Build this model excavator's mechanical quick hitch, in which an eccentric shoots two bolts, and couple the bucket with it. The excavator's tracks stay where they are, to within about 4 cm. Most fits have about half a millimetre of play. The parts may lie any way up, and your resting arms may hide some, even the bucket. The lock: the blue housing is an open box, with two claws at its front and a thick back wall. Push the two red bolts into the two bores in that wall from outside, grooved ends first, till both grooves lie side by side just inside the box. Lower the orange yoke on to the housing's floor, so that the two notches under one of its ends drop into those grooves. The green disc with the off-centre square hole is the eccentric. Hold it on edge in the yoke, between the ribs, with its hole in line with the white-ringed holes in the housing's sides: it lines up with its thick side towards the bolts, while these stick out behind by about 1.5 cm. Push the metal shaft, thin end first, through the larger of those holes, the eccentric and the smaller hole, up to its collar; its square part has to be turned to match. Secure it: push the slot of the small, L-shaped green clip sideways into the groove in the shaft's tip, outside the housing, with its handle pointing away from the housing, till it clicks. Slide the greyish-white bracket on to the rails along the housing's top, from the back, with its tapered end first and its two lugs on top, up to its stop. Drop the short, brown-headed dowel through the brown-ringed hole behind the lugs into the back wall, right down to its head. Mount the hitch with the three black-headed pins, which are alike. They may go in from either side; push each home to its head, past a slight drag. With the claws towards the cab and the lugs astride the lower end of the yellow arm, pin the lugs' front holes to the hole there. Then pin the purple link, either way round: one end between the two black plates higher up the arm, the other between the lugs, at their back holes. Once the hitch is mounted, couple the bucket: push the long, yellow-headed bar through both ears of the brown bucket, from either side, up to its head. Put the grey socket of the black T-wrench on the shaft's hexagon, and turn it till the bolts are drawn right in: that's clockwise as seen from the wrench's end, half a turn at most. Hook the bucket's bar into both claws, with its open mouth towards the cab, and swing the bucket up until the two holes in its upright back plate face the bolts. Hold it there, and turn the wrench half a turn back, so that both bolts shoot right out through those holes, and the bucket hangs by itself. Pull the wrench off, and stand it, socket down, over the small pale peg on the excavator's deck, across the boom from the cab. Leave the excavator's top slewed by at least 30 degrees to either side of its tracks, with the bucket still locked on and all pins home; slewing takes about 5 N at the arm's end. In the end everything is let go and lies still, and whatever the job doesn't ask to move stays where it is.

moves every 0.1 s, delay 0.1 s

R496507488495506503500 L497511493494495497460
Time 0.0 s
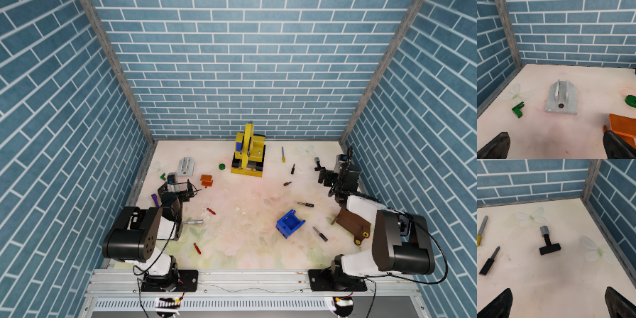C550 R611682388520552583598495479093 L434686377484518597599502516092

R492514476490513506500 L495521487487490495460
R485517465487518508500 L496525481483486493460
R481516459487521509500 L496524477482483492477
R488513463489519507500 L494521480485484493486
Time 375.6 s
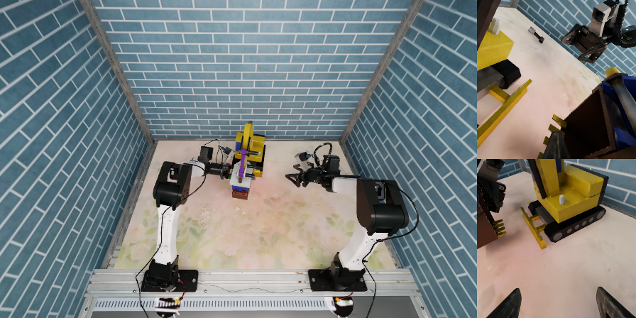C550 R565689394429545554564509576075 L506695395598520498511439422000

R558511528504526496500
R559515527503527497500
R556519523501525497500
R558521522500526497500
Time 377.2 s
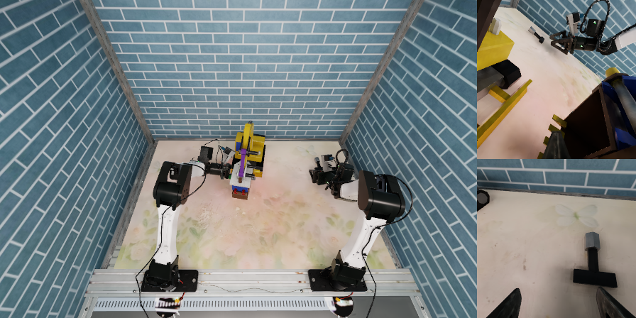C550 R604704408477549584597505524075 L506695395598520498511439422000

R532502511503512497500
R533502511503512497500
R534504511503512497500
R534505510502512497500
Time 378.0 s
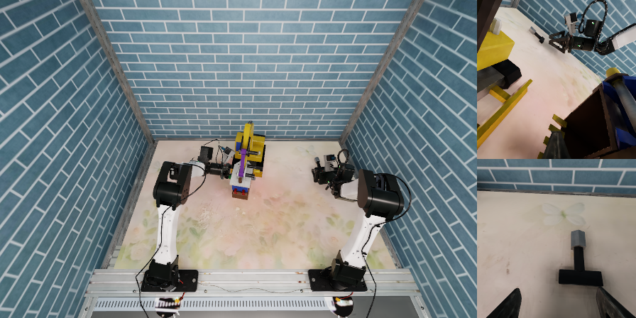C550 R608706410483549586598504518075 L506695395598520498511439422000

R526500508503509498500
R525500507503509498500
R522500506502507498500
R514499503502505498500
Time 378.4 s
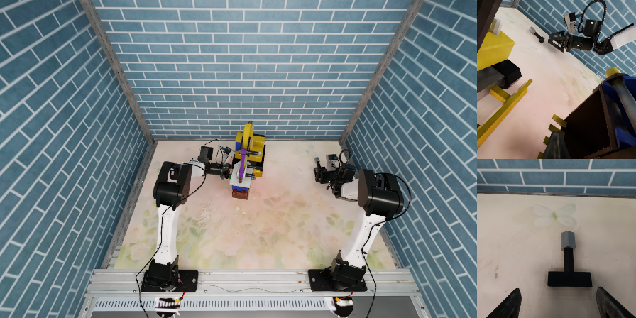C550 R612706411487548587599503513075 L506695395598520498511439422000

R506498503
hold
hold
R498501499
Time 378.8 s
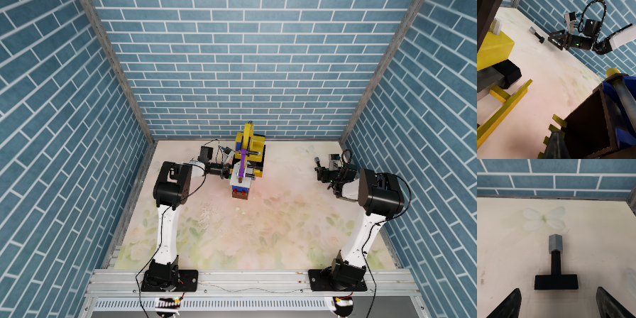C550 R615705412491546588600501509075 L506695395598520498511439422000

R498501499
R498501500
R498501499
R498501499
hold
R497504503
R496508506
R496512510
R496512512
R496509512
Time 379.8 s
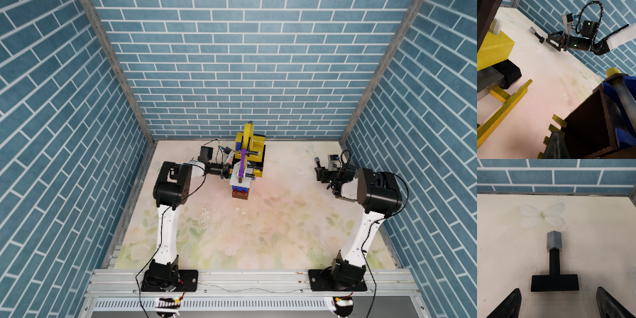C550 R615709413491548588600501509075 L506695395598520498511439422000

R497504509
R498502508
R497502507
R497504508
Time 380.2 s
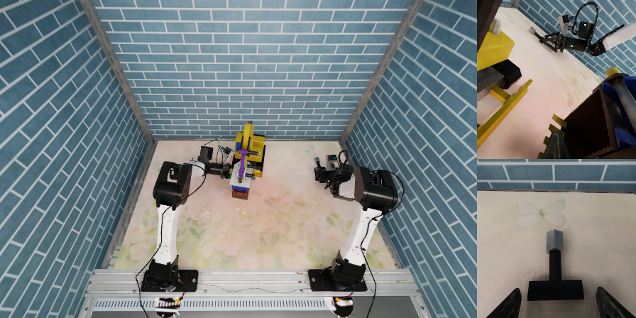C550 R615711416491548588600501509076 L506695395598520498511439422000

R496505507
R497504507500499500500
R497502506
R497500504
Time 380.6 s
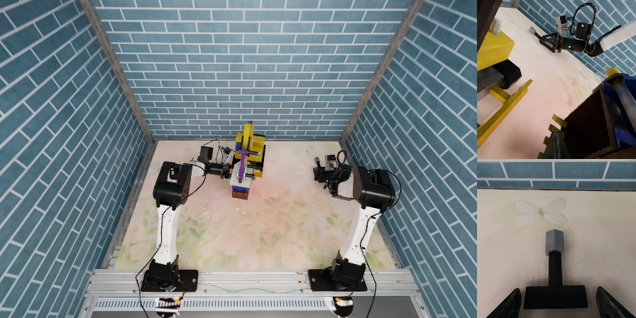C550 R614713418491547588600501509076 L506695395598520498511439422000

R496501502
R496502500
R496503500
R496503500
R496502500
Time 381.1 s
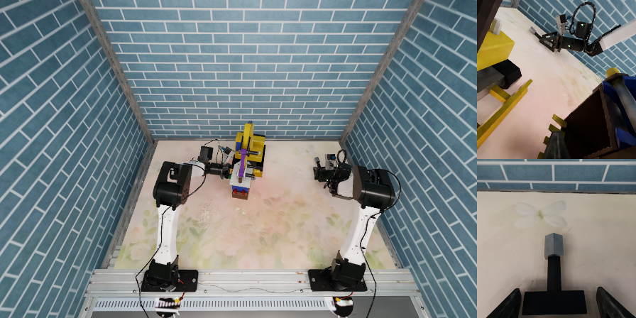C550 R614713418491547588600501509076 L506695395598520498511439422000

R497501500
hold
hold
hold
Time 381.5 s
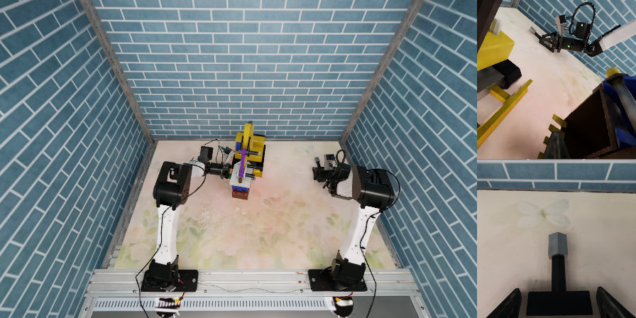C550 R613713418491547588599501510076 L506695395598520498511439422000

hold
R501500500500500500469
R501500500500500500469
R501500500500500500482
R501500500500500500490
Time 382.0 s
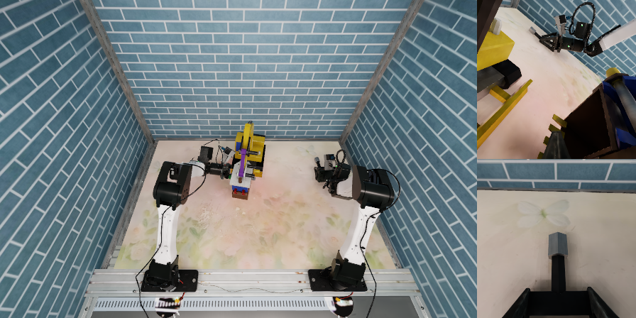C550 R613713418491547588599501510055 L506695395598520498511439422000

R500500500500500500490
R500500500500500500490
R496495497498498501490
R492490493496496501490
R481483485494490502490
R470476478494484502490
R471476480496484502490
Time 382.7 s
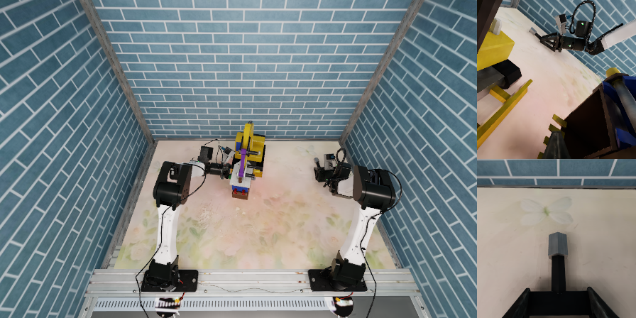C550 R612712417487551585599504513055 L506695395598520498511439422000

R466476477497481501490
R462479474497479502490
R460482471496479502490
R458479470497477502490
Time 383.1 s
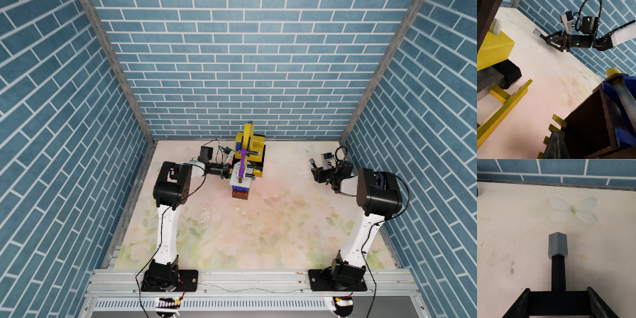C550 R604707411474555580596507527055 L506695395598520498511439422000

R457477469497477502490
R460479469497478502490
R459479467497478502490
R458479466496477503490
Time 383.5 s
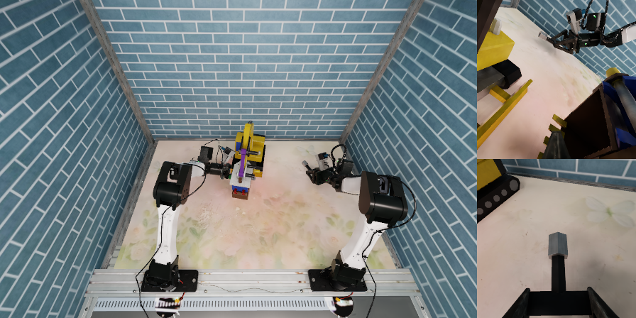C550 R594702404459557571590510543055 L506695395598520498511439422000

R461481467496479503490
R460480466496478503490
R460477466497477504490
R463476469498479504490
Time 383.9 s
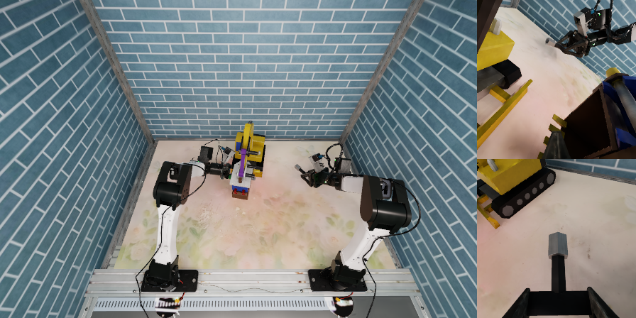C550 R583699396446560559580515558055 L506695395598520498511439422000

R462472470499478504490
R461470469498477504490
R464471471499479504490
R463470469498478505490
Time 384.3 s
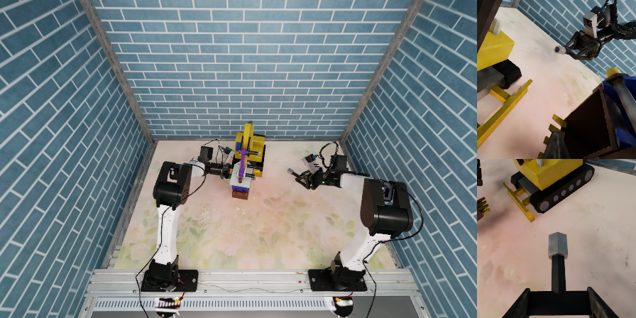C550 R573694389435561545568520571055 L506695395598520498511439422000

R462471465497478505490
R465473468498479505490
R463470467498479505490
R462469466498478506490
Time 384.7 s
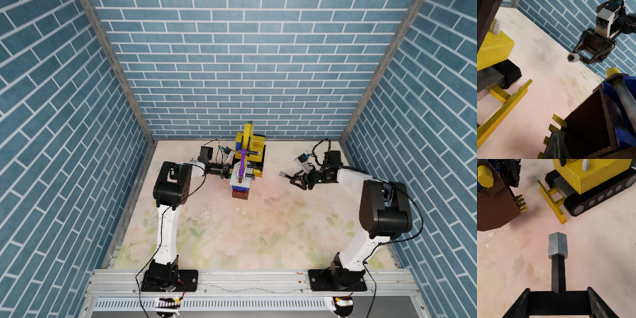C550 R563689383427562530554524581055 L506695395598520498511439422000

R466470469499481506490
R465469469498480506490
R467471469498481506490
R469471473498483506490
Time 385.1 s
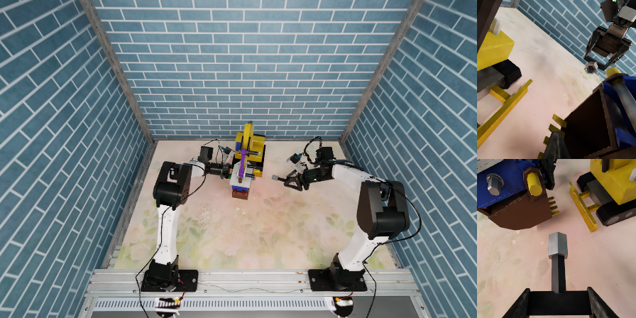C550 R554684376423561515538526588055 L506695395598520498511439422000

R471477475498485506490
R476482478497487506490
R478484481497489505490
R482487485497491505490
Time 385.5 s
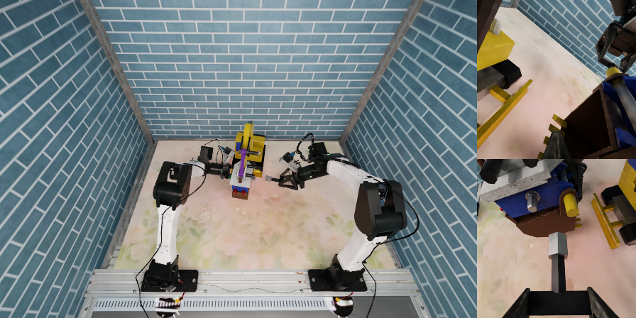C550 R545678372420560505526526593055 L506695395598520498511439422000

R484491488497494505490
R486493490497495505490
R486493492498496505490
R486492494498497505490
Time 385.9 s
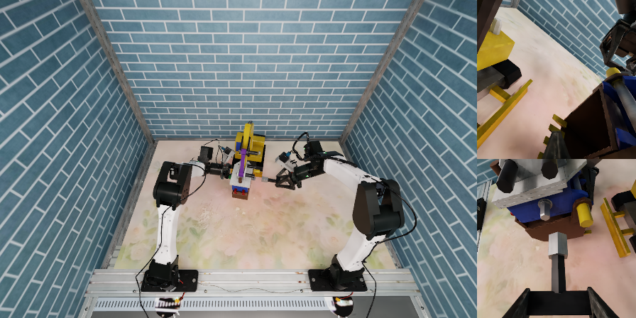C550 R542677371420560501521526594055 L506695395598520498511439422000

R488492495498498505490
R489492495498498505490
R489493496498498504490
R491493495498498504490
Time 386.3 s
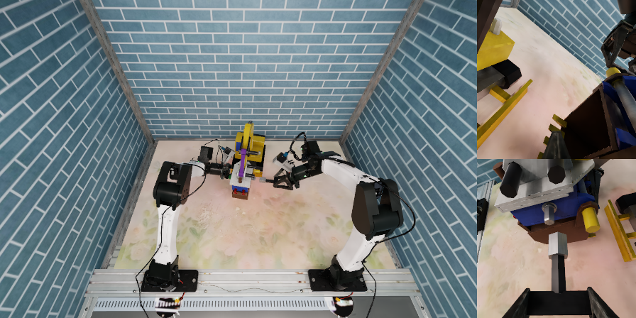C550 R539677370420560500520527594055 L506695395598520498511439422000

R492493496498498504490
R495494496498499504490
R495494496498499504490
R496494495498499504490
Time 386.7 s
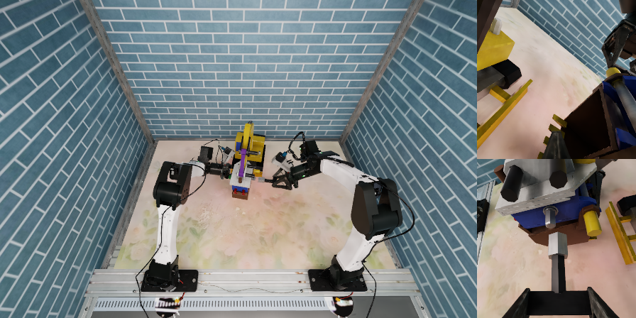C550 R538676370420560500520527594055 L506695395598520498511439422000

R496494495498498504490
R496495495498498504490
R497496495498499503490
R498497497
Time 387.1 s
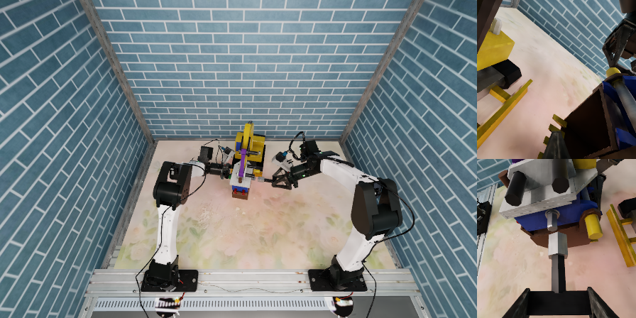C550 R538675370418558499519528594056 L506695395598520498511439422000

R499498498
hold
hold
hold
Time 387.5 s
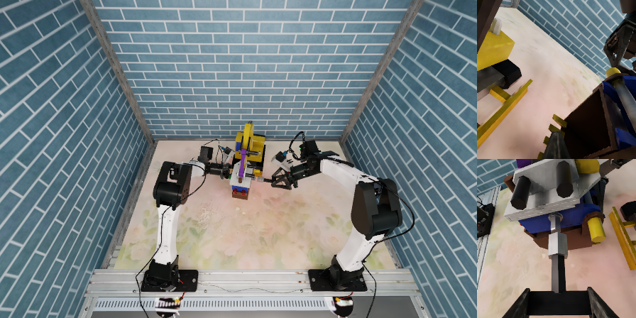C550 R537675370417556498518529594056 L506695395598520498511439422000

hold
R499499500501500499490
R499499500502500498490
R498498500502500498490
R499498501503500497490
R501498502503501497490
R502498503503501497490
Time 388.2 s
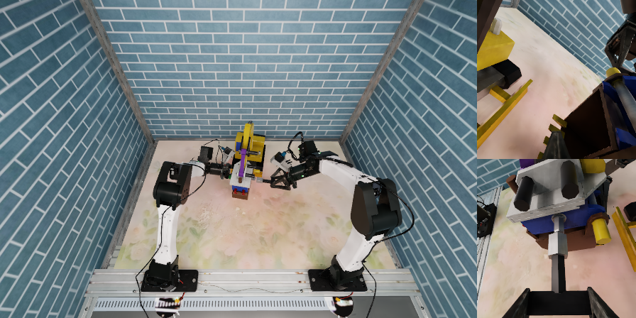C550 R536675369417556497517530594056 L506695395598520498511439422000

R503498503503501498490
R503498503503501498490
R503498503503501497490
R503498503503501498490
R502498503503501498490
R501497502
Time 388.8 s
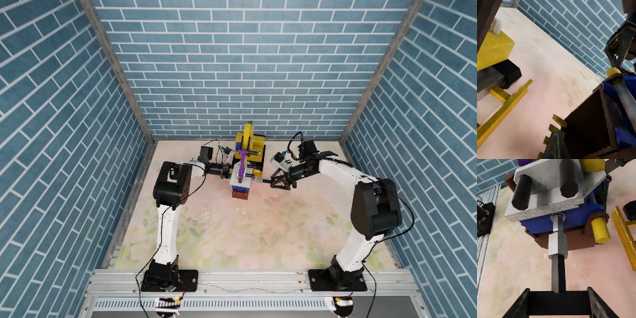C550 R536675369418558497517529594056 L506695395598520498511439422000

R501498501
hold
hold
hold
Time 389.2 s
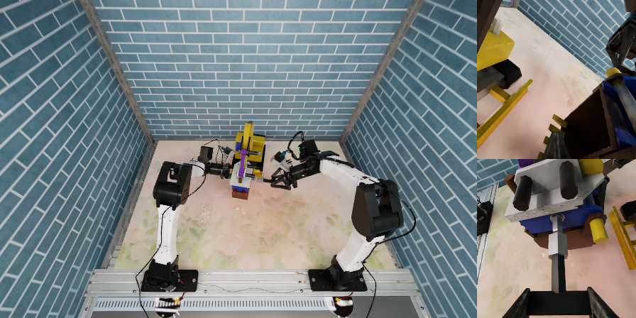C550 R537674369419558499518527595056 L506695395598520498511439422000

hold
R498500501
R496500502
R494500502501501500490
R492500503
R491500503
R491501503
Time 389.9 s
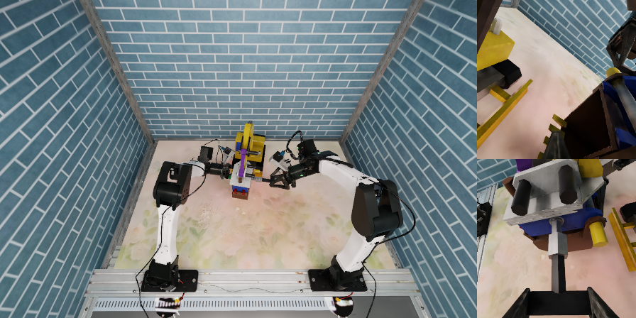C550 R535674370419559499519527595056 L506695395598520498511439422000

R491501502
R491501503
R491501503
R491501504501500501490
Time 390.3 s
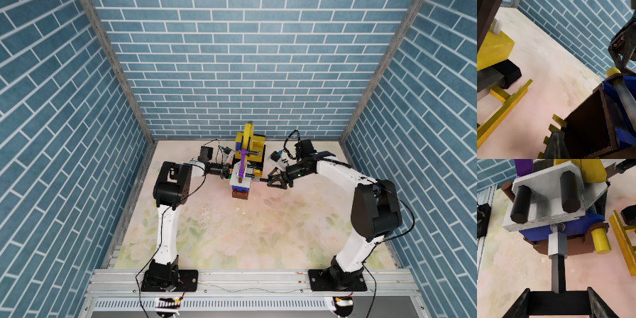C550 R533674370419559500519527594056 L506695395598520498511439422000

R491500504
R490500503502499502490
R491499503501498502490
R492499502501498502490
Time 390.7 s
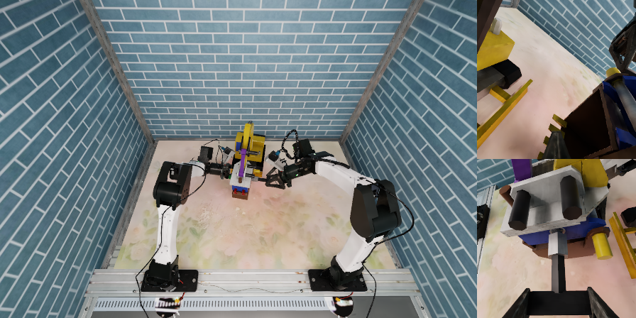C550 R531674370419559500520526595055 L506695395598520498511439422000

R493499502501498503490
R493499502501498503490
R494499502501498503490
R494499502501498503490
R494499502501498503490
R494499502501498503490
R495499502501498503490
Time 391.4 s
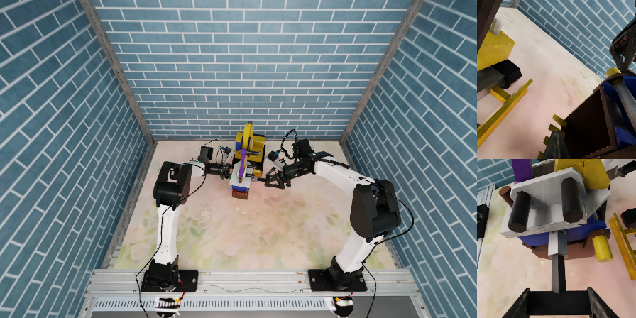C550 R530674370419559501519525595055 L506695395598520498511439422000

R496499501
R498499501
R498499501
R498498501
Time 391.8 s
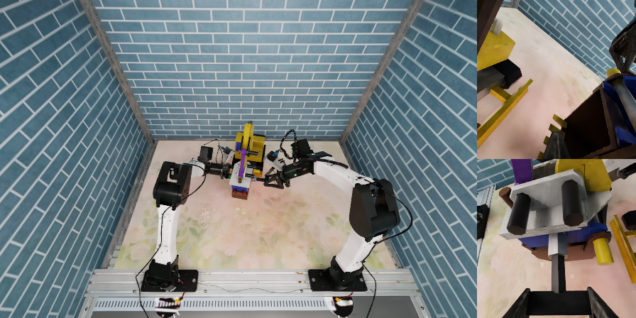C550 R530674370419559500518525595055 L506695395598520498511439422000

R499498501
R499498501
R499498501
R499498501
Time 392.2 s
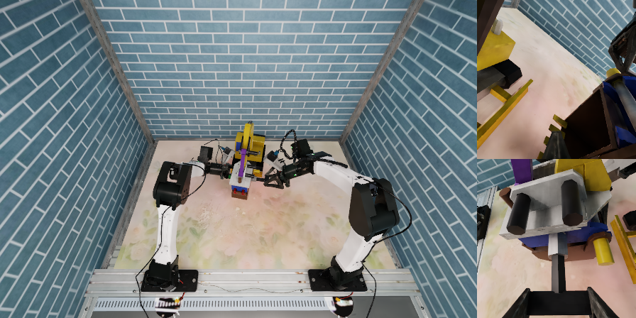C550 R529674370418558500518526595055 L506695395598520498511439422000

R499498501
R499498501
R499498501
R500499501501500500490
R502500502
R502500502500500500520
R502500502500501500520
R503501502500501501514
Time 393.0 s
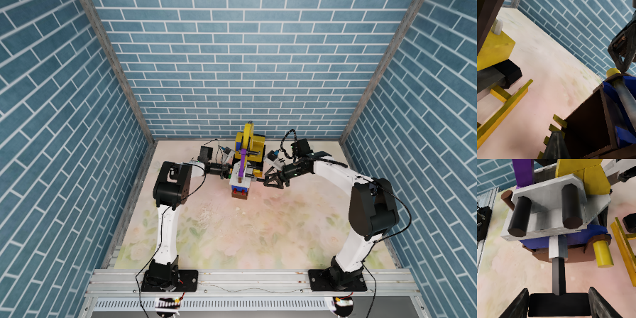C550 R529673371417555500516525596067 L506695395598520498511439422000

R507510498497503499500
R509513496496505501500
R511516495496506503500
R512517493495508505500
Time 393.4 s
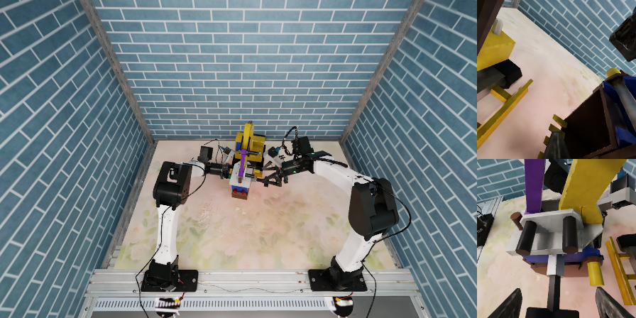C550 R526670373412548501512520597074 L506695395598520498511439422000

R513511495497509507500
R514504498499510509500
R513501500499510510500
R512502501499510510500
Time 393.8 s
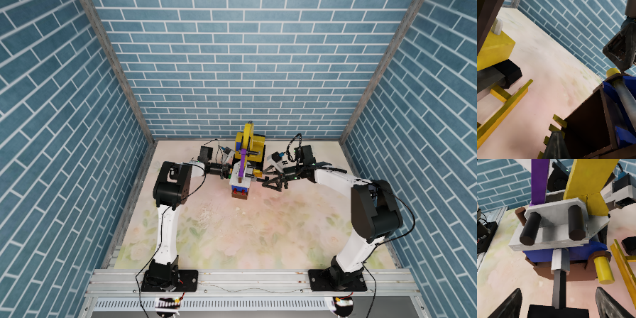C550 R527672371407537503511521597074 L506695395598520498511439422000

R512503501499510510500
R512502502499510511500
R512501503500511511500
R511499504500511511500
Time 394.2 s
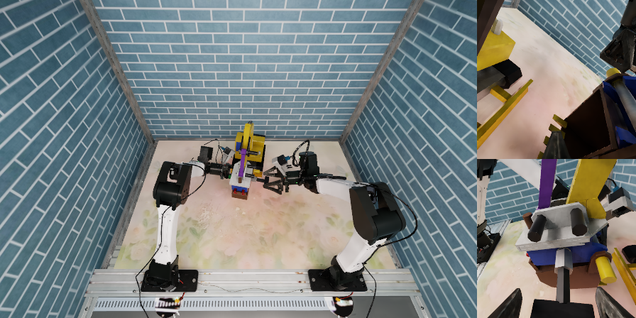C550 R528672370403523506511520597074 L506695395598520498511439422000

R511500505499512512500
R511504506498512511500
R511510507495512511500
R511513508493512507500
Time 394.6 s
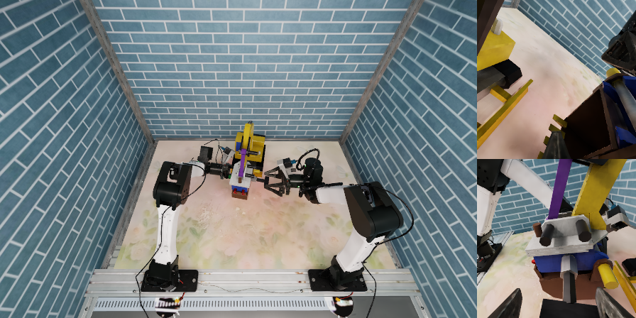C550 R529670368401509508509517598074 L506695395598520498511439422000

R510513509492512505500
R510510509492512502500
R510512510504511499500
R510513510515511496500
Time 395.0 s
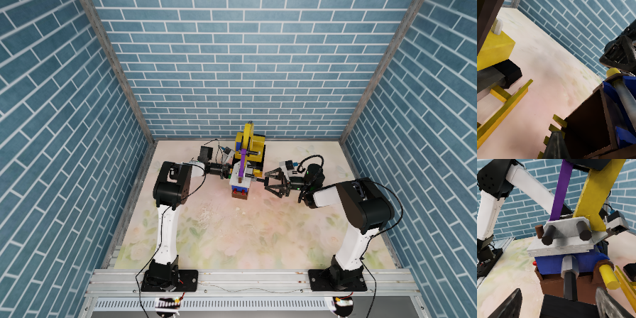C550 R529670368400502508509515599074 L506695395598520498511439422000

R510516510534511492500
R510517511548511489500
R510518511558511488500
R510518511562511487500
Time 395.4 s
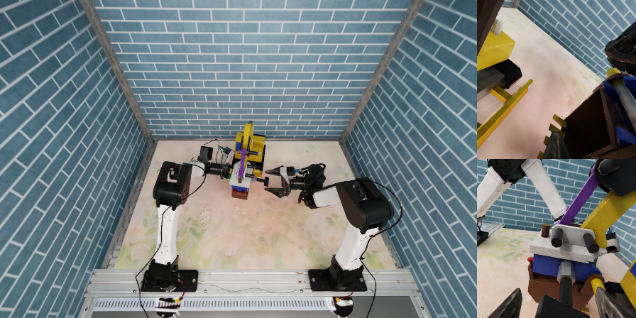C550 R529669367400502509508475597074 L506695395598520498511439422000

R510519511565511487500
R510519511566511486500
R510520511558512487500
R510520511549512489500
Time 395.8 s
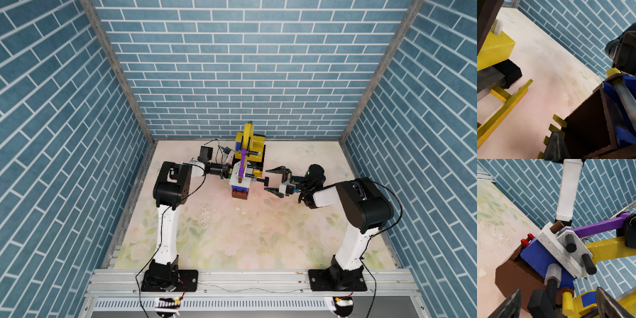C550 R529669367401501510505417556074 L506695395598520498511439422000

R510520511529512492500
R510520512513512494500
R510520512501512495500
R510521512495512496500
